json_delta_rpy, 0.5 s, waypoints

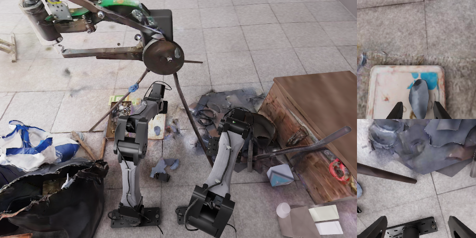R 190 -226 158, 7 -3 -100, -34 -94 0, 81. L 531 43 44, 56 2 -83, -7 -99 -7, 40. Camera -108 -50 901, 55 -1 -84, -5 -100 -2

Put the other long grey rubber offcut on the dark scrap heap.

{"right": {"position": {"x": 0.7, "y": 0.0, "z": 0.3}, "rotation": {"roll": 0.0, "pitch": 0.2, "yaw": -0.1}, "grip": 0.86}, "left": {"position": {"x": -13.6, "y": 3.2, "z": 25.1}, "rotation": {"roll": -0.6, "pitch": -2.4, "yaw": -0.2}}}
